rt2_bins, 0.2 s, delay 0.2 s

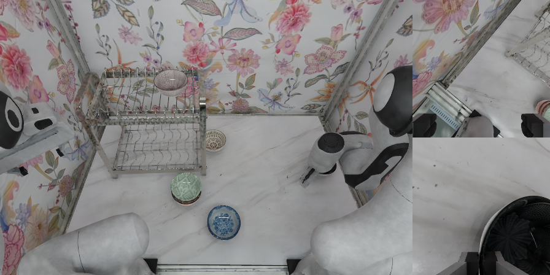R 379 -391 59, 24 -23 -94, 65 -68 33, 5. L 201 470 386, 0 0 -100, 64 -77 0, 78. Camera -129 54 880, 64 0 -77, 0 -100 0

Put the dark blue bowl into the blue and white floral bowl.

0 126 152 138 128 127 132 255 128 128 128 128 128 128 0
